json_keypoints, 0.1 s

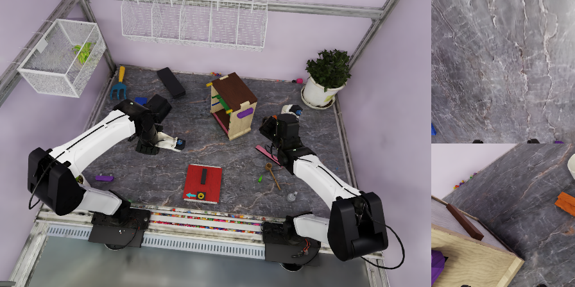R 369 -202 165, 85 16 -50, -17 -82 -55, 42. L 227 211 148, 14 6 -99, -99 5 -14, 28. Camera -160 -30 888, 50 3 -87, 10 -100 2
{"right": {"points": [266.6, -221.1, 225.0, 374.0, -176.1, 182.4, 363.6, -227.2, 148.1]}, "left": {"points": [209.6, 203.8, 266.2, 203.1, 212.2, 144.3, 250.8, 209.7, 151.1]}}

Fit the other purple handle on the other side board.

{"right": {"points": [270.7, -226.2, 241.1, 376.2, -183.1, 192.5, 367.0, -237.6, 163.8]}, "left": {"points": [204.7, 225.2, 271.3, 208.6, 233.5, 149.2, 256.2, 230.1, 160.3]}}
